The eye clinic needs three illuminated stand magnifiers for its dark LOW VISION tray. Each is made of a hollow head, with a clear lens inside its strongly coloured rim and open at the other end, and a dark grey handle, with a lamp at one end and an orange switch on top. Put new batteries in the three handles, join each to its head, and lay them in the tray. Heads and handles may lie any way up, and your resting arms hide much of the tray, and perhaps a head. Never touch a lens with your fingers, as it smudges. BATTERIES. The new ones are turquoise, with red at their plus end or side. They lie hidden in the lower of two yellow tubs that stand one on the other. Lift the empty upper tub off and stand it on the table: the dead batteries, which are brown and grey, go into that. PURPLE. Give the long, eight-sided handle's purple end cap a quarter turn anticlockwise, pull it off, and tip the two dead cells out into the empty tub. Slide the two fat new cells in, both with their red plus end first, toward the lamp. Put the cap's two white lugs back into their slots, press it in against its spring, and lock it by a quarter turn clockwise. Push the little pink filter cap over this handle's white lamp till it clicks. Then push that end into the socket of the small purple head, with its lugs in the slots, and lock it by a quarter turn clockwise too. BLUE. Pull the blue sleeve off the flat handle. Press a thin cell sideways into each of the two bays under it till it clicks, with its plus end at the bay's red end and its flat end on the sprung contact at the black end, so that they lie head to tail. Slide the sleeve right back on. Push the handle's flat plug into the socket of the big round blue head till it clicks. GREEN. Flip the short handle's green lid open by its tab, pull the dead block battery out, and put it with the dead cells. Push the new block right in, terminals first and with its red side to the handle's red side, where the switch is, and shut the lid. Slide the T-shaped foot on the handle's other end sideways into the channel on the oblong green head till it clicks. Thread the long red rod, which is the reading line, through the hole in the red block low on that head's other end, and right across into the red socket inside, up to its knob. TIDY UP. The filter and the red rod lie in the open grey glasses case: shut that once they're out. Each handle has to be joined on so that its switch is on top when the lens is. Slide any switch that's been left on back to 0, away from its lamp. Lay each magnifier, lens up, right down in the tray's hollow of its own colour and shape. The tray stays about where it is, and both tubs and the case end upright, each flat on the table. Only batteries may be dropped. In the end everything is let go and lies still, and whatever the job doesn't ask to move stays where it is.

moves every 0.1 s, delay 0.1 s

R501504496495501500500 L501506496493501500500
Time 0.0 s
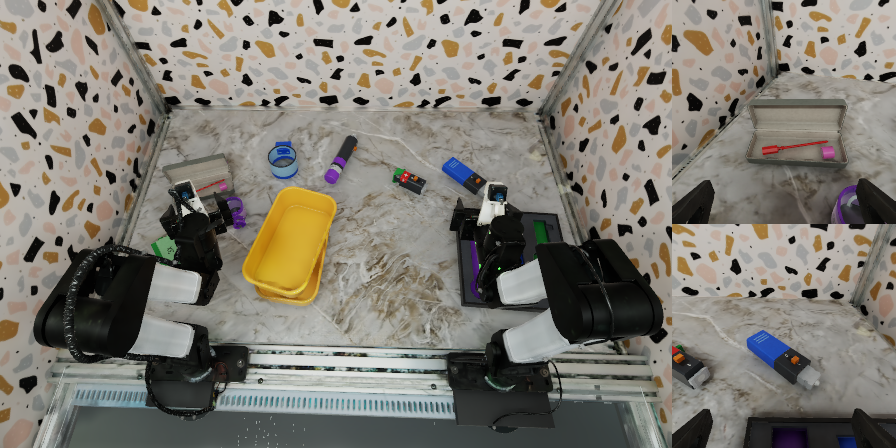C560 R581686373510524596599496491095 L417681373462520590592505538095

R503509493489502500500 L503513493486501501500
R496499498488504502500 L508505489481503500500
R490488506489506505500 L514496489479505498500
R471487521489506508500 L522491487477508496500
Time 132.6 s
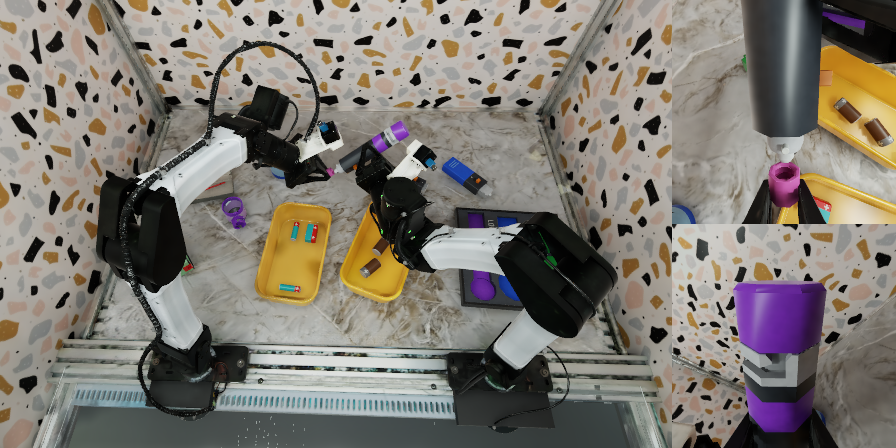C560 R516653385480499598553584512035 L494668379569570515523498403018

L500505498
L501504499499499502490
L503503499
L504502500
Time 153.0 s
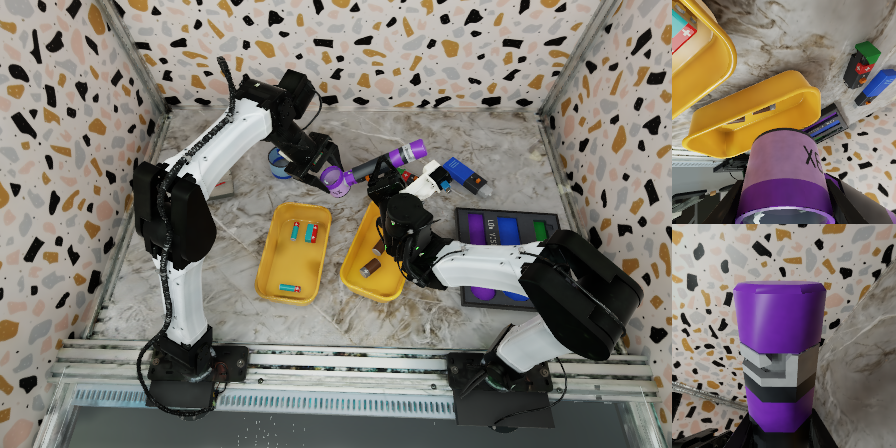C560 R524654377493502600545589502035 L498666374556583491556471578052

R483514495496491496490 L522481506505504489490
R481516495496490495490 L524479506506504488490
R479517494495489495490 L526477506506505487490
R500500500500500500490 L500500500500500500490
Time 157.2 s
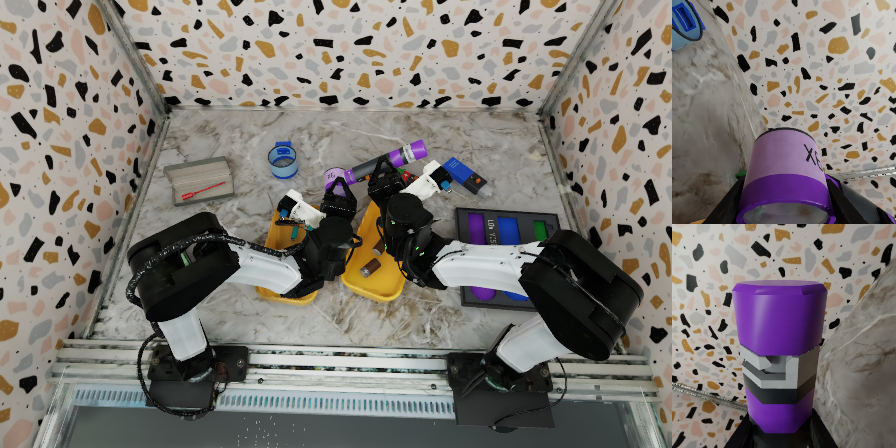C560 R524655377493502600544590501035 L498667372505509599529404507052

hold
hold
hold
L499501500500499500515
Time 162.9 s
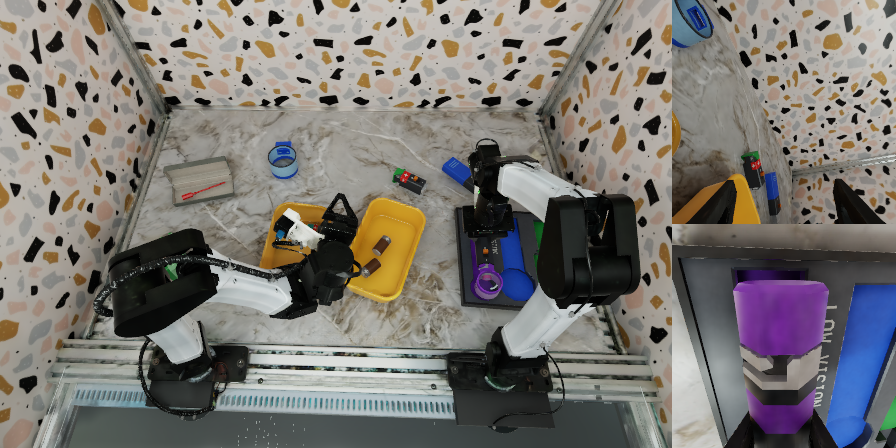C560 R583701356517599500598483491035 L498666359507509599529405506065

R490505505502498506490
R489505505502498509490
R490506504502498512490
R493506504502498514490
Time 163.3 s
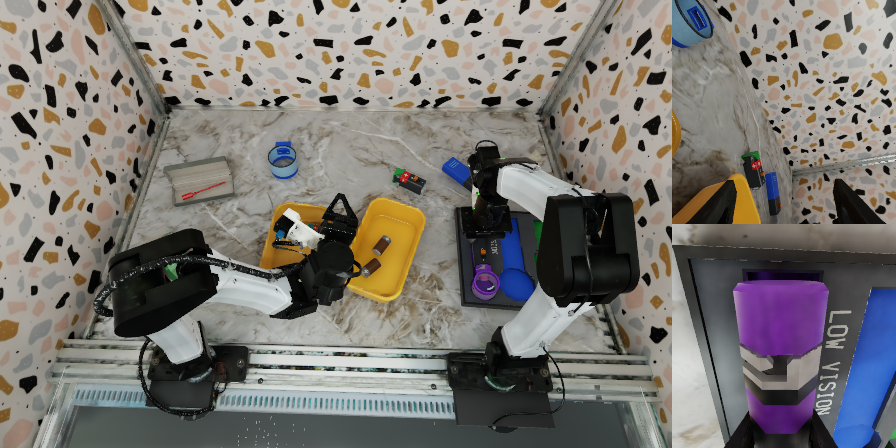C560 R582703356513599501599487492035 L498666359507509599529405506065

R496505504502499513490
R498504505502499512490
R498503504502499509490
R499503503501500506490
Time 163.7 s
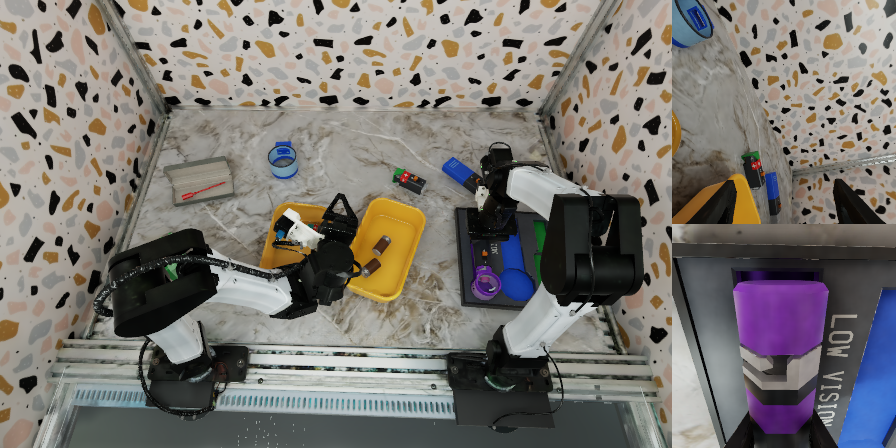C560 R583705356503600501599497490035 L498666359507509599529405506065

R497502502501499504490
R496502502501499503490
R497501502
R497501502
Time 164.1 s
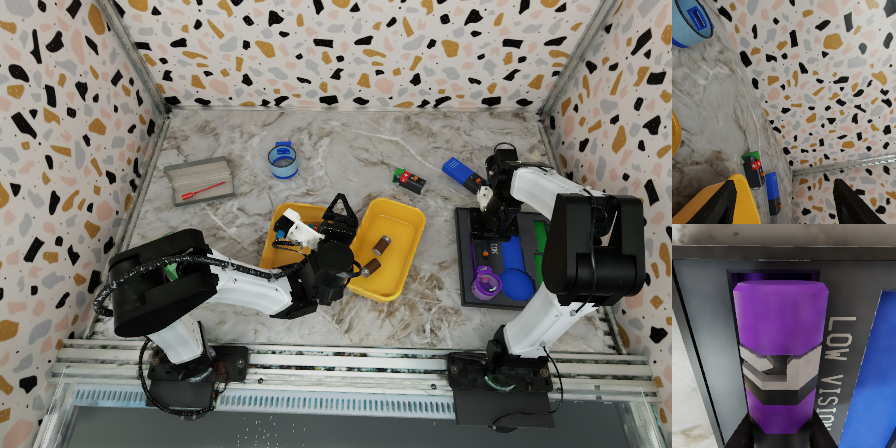C560 R584705356501600501600499490035 L498666359507509599529405506065

R497501502
R497501502
R497501502
R498501502
R498501502
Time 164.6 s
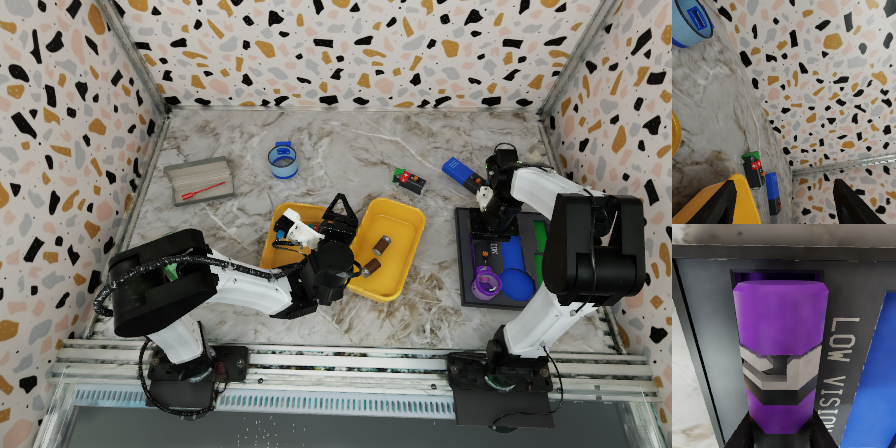C560 R583705356500600502600500491035 L498666359507509599529405506065

R498501502
R498501502
R498501502
R498501501
R499501501
R499501500500500500515
R499501500500500500515
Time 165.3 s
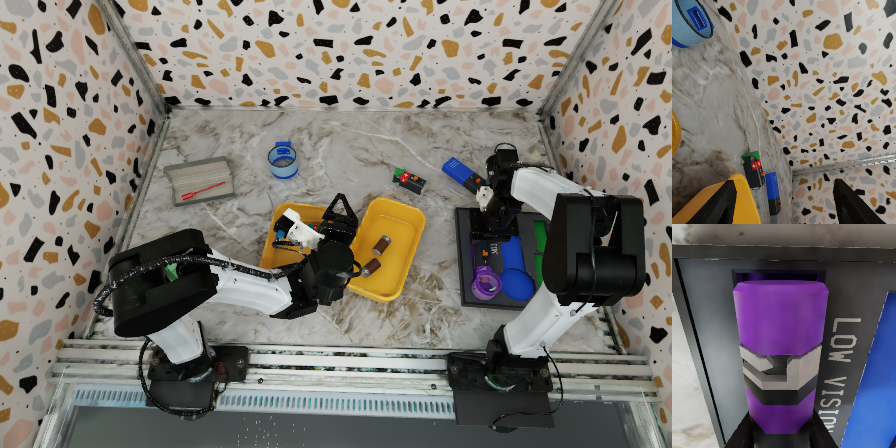C560 R583705356500600502600500491036 L498666359507509599529405506065

R499500499499500500512
R500500495
R500495492496500499500
R501490489495500499500
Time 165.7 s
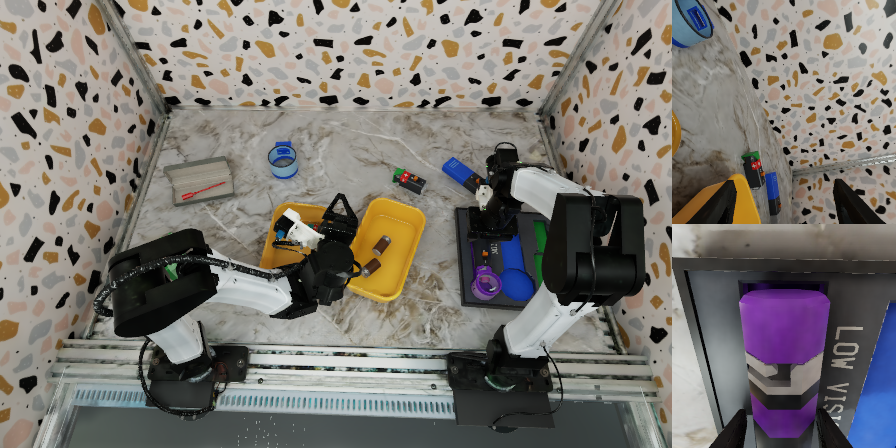C560 R583705357499600503600501491048 L498666359507509599529405506065

R501478491496497500500
R501466497497494500500
R501458518502483501506
R503457533506474502506
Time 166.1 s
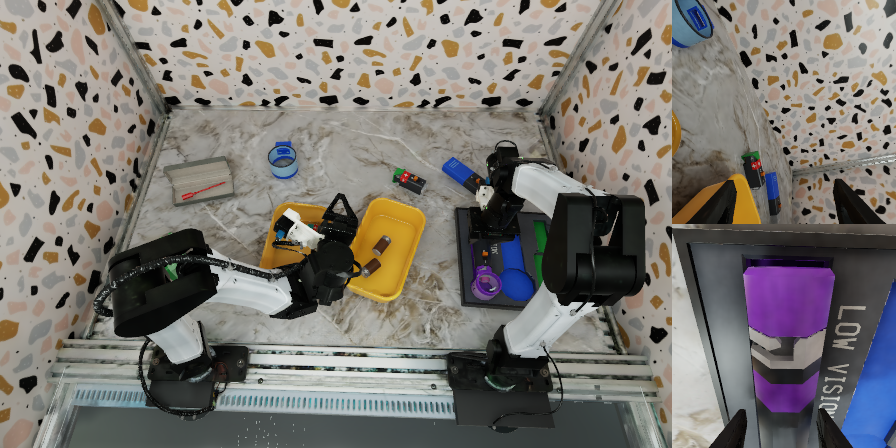C560 R582702356498600499600502494049 L498666359507509599529405506065

R505466548508464503507
R507479555506457503500
R507488559504455503506
R506488561504454503500
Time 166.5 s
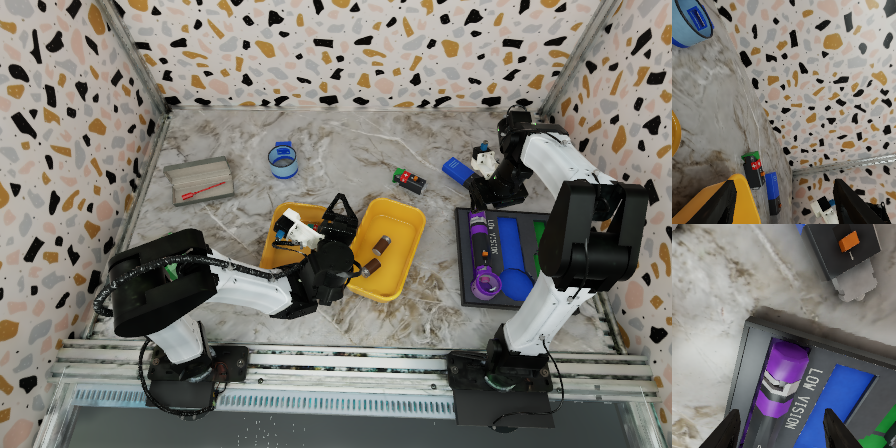C560 R585692373494600508597503525058 L498666359507509599529405506065

R506487559506458503500
R506488557507463503500
R506497541506474502500
R505506528504483501500
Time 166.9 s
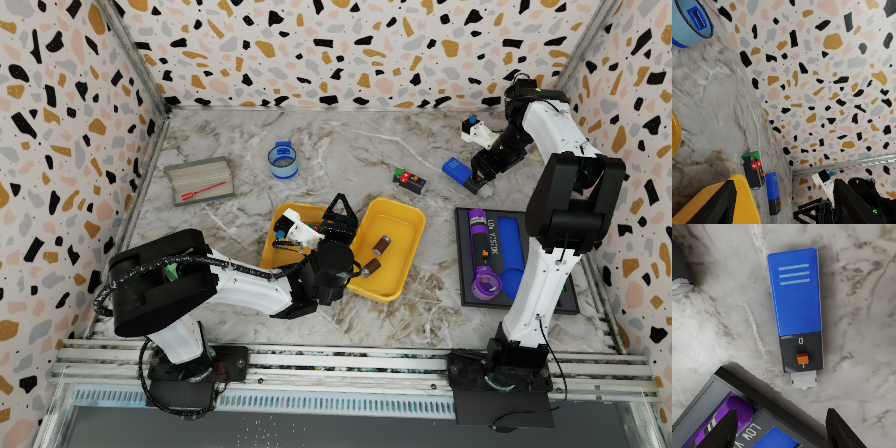C560 R588690396489598513581501559060 L498666359507509599529405506065

R501510509500491500500
R500508503499495500500
R500502502
R500497502
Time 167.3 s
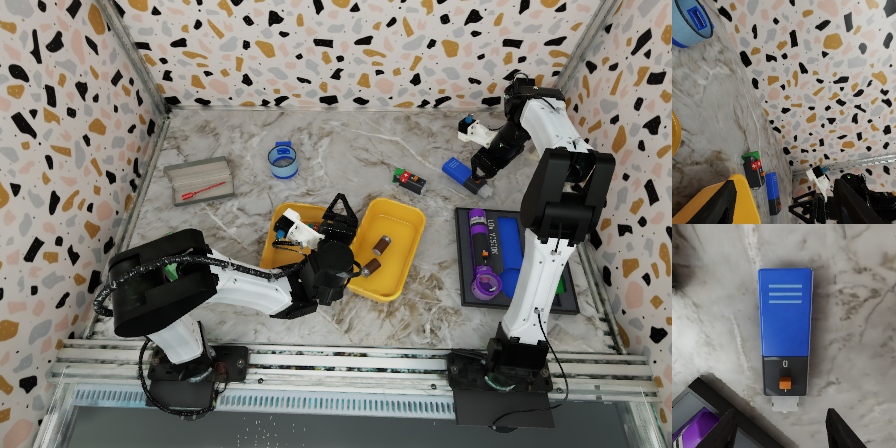C560 R589694399487598512575502566060 L498666359507509599529405506065

R500497502
R500497502
R500497502
R500497502
R500497502
R500497502
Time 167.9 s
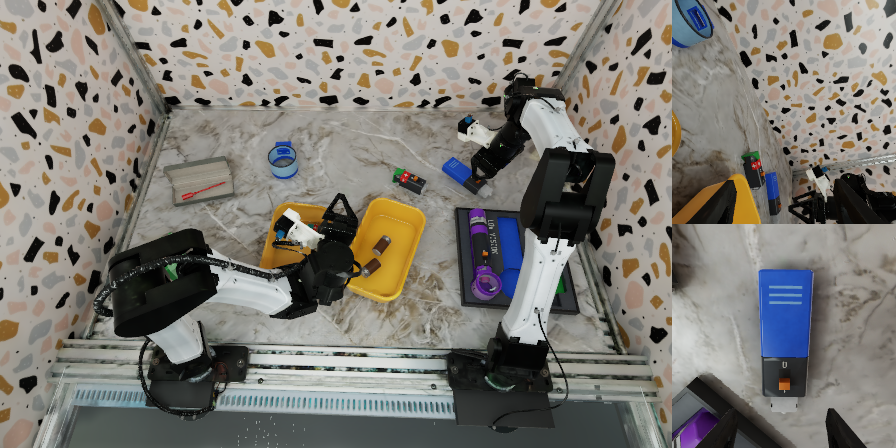C560 R589694400487598512574502567060 L498666359507509599529405506065

R500498501
hold
hold
hold
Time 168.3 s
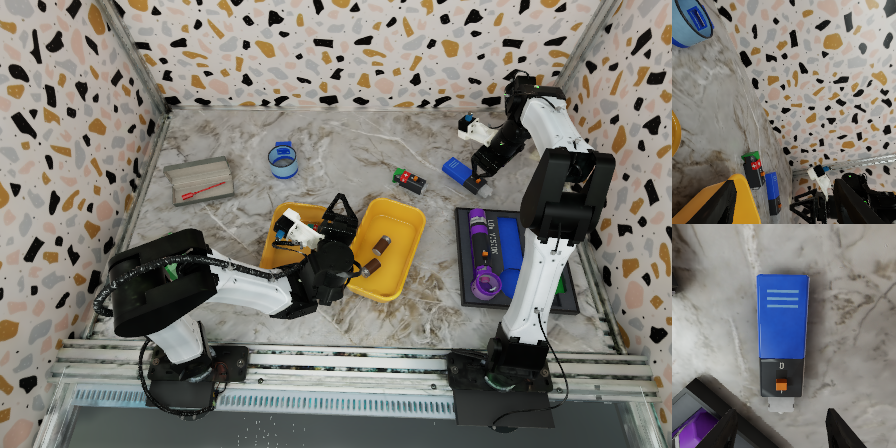C560 R589693400487598513574501568060 L498666359507509599529405506065

hold
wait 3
R501504504502501500500
R501509508504501500500
R501522508504501500500
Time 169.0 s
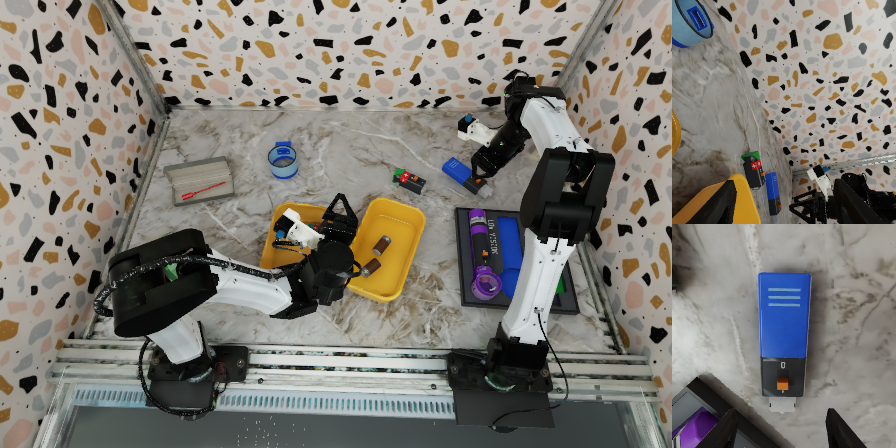C560 R589693400487598513574501568060 L498666359507509599529405506065

R499535506503501500500
R499539501501501500500
R499538500500501500500
R498527500500501500500
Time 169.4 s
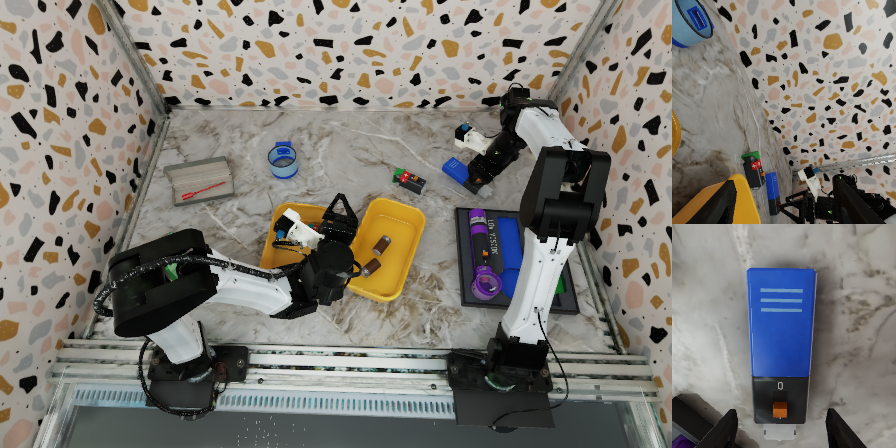C560 R589702400487598513574501568060 L498666359507509599529405506065

R498519499499501500500
R498510499
R498507498
R498506497
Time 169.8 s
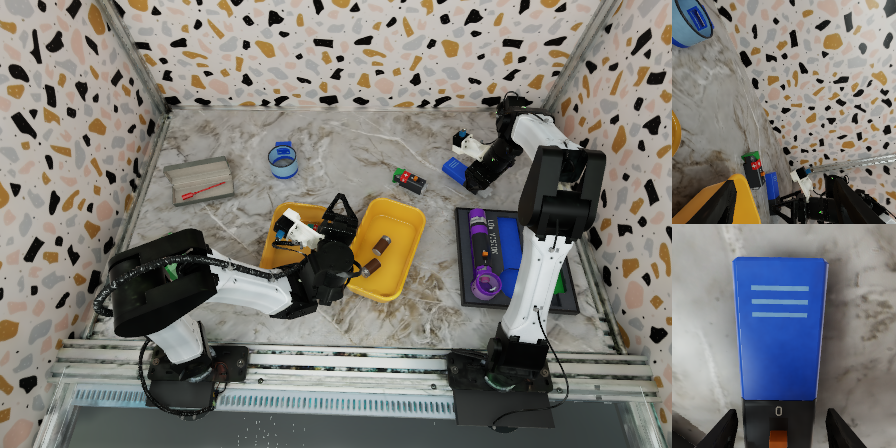C560 R589707401487598513574501568060 L498666359507509599529405506065

R498506497
R499506497
R499506497
R499505497
R499503498
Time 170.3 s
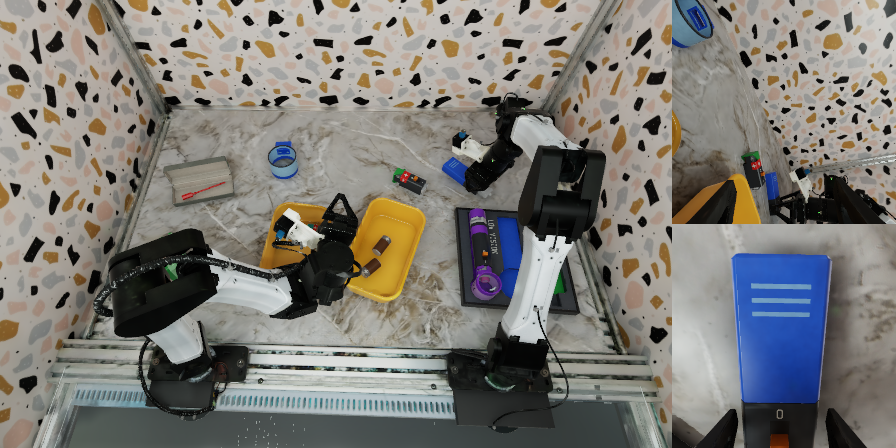C560 R589708400487598513574501568060 L498666359507509599529405506065

hold
hold
hold
hold
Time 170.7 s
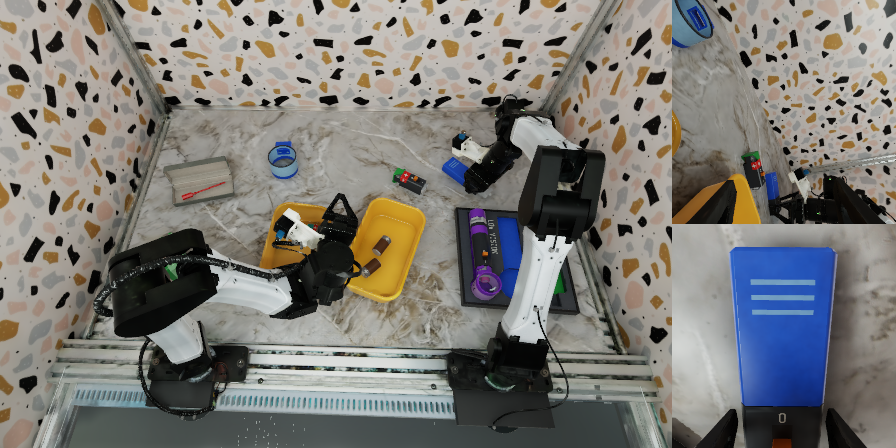C560 R589709400487598513574501567060 L498666359507509599529405506065

hold
R500499500500500500470 L501506501494503503500
R500499500500500500470 L502512501489506505500
R500499500500500500483 L504506501482511502508
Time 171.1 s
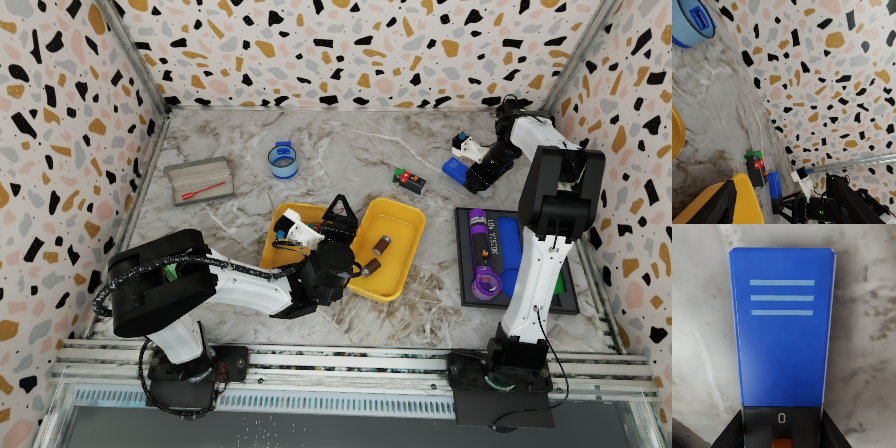C560 R589709400487598513574501567045 L498667359508511599532406508065

R500500499500500500487 L505497503477514499508
R500497499500500500487 L509487504473517494505
R500495499500500500487 L511486502470520492500
R494485502504498502490 L513492499465524491500
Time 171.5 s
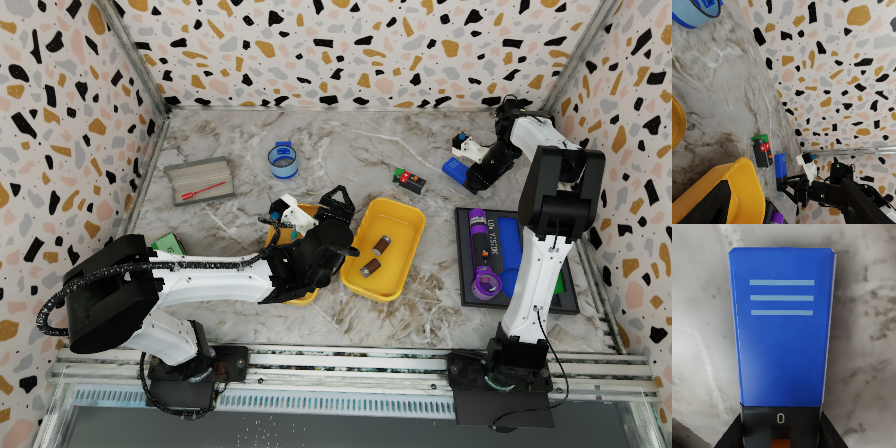C560 R589709400487598513574501567044 L498662361519528594531407522073

R489474505508496503490 L514497496460527490500
R472459506518490507490 L514495495457530488500
R456444507527485511490 L515492493456531485500
R441429505536480515490 L513488494457531484500
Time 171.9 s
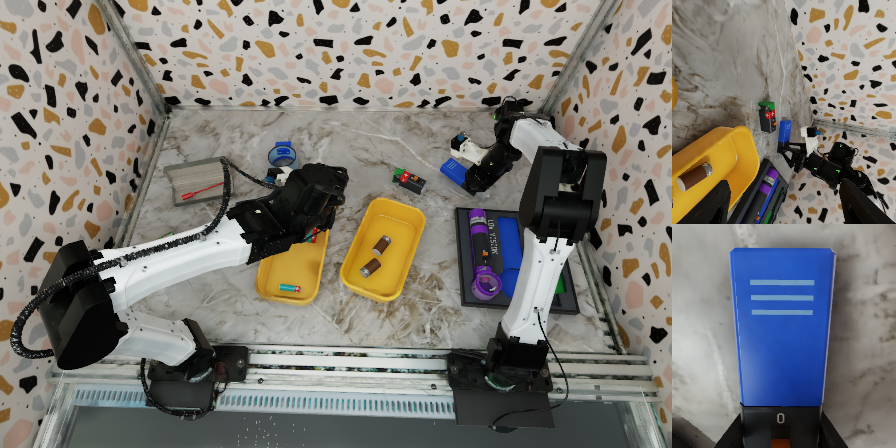C560 R585708398484598515573502569044 L499656366540554574528416546073

R433420509542477517490 L514488495458530484500
R431419509545477518490 L514492502464526486500
R430422508546477518490 L514492507471522487500
R428426505547476519490 L516497509482515491500
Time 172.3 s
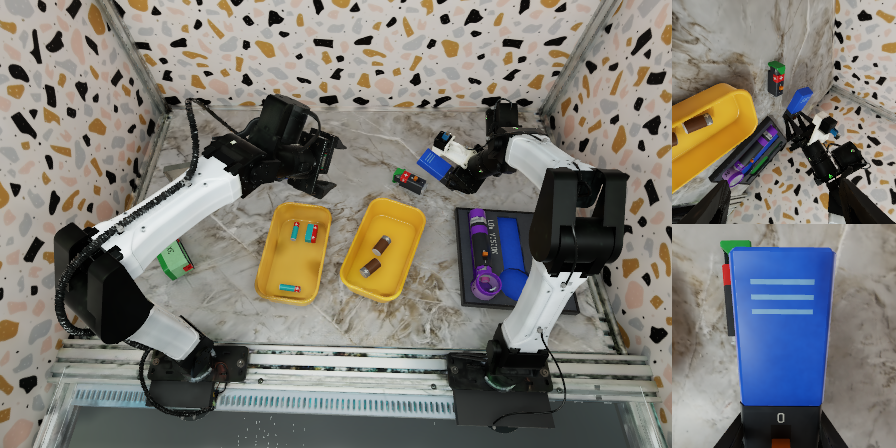C560 R567692393467587537559489580044 L500650373560568542529433568073

R427425504550475520490 L517501511490509493500
R425426501552474521490 L516503505495506496500
R424425499554474521490 L514501503498504497500
R427430495550476521490 L511497501500503497500
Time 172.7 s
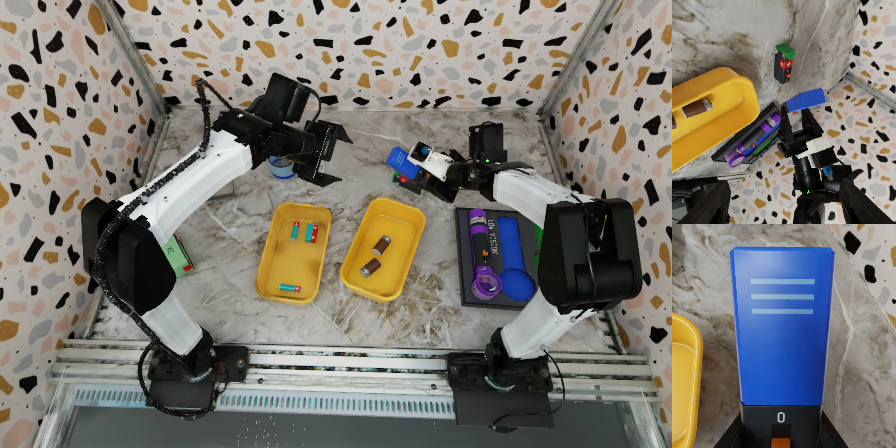C560 R545683388445564553544469584044 L503652376565570529531440574073

R430434491547477520490 L508495501500503497500
R447446492536483517490 L508494501500503497500
R461459494526487513490 L508494501500503497500
R478465501519493509490 L508494501500503497500
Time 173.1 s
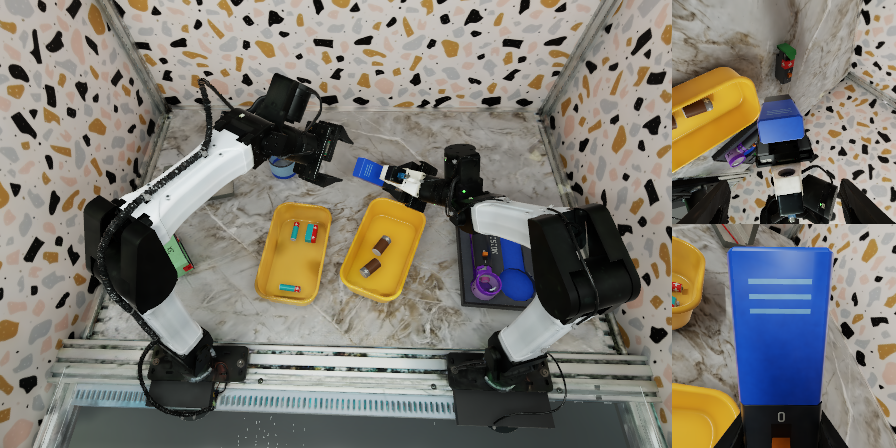C560 R526678383426541554531449581044 L503653376565570529531440574073

R488471505514496507490 L508495501500502497500
R494474506511498506490 L506496501
R494475505510498505490 L505498500
R495477505509498505490 L504498501
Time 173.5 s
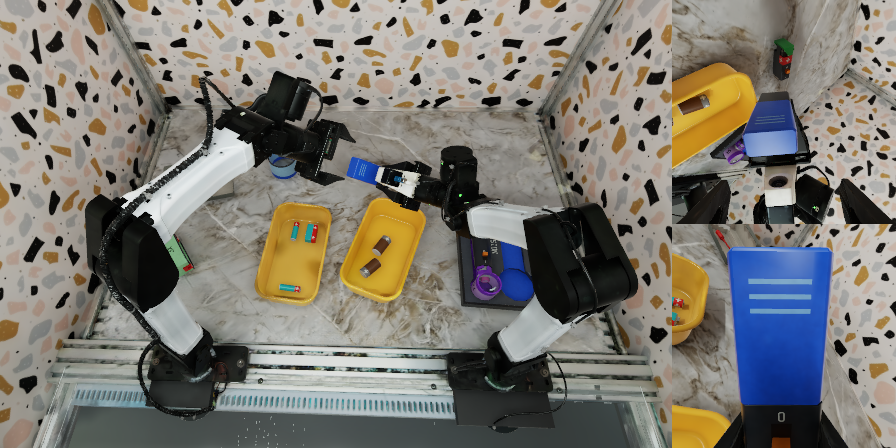C560 R523676383423535554530445578044 L504652377567569528531440574073

R495478505509499505490 L503498501
R496479505508499504490 L502499501
R497483504507499503490
R498487503505499502490
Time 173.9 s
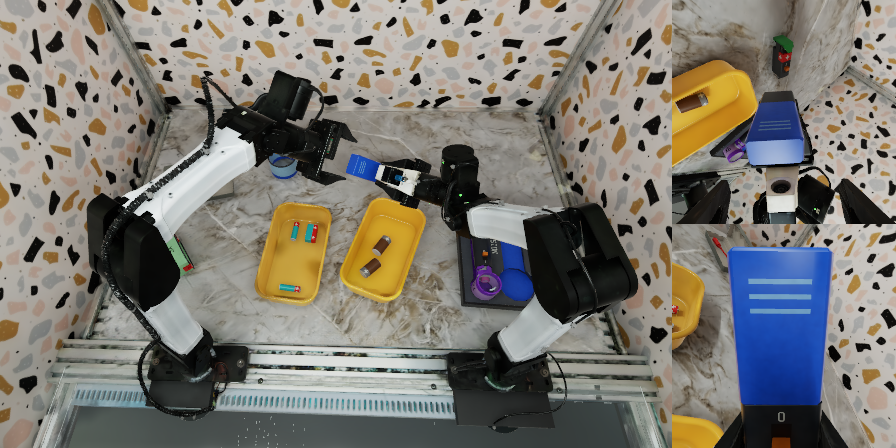C560 R522673383422531555531443576044 L505652377567569527532440573073

R498490502504500501490
R499493502
R500495502
R501496502
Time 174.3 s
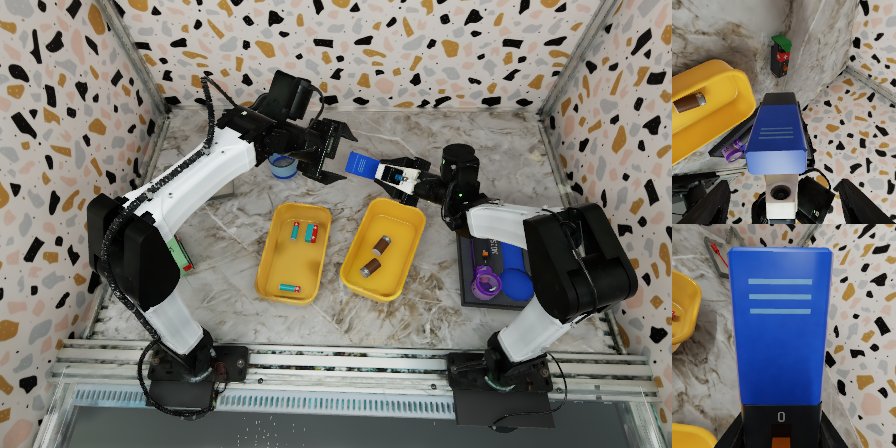C560 R521671384421528555530441575044 L505651377568568528531439573073

R501496502
R501496502
R501496502
R501496502
R501497502
R501497501
R501498501
hold
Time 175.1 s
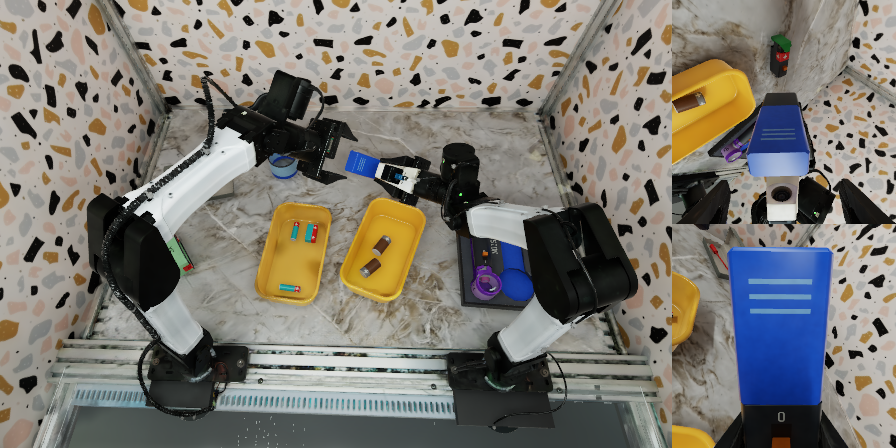C560 R521670384421528555531440574044 L505651377568568528531439573073

hold
hold
R500502499
hold
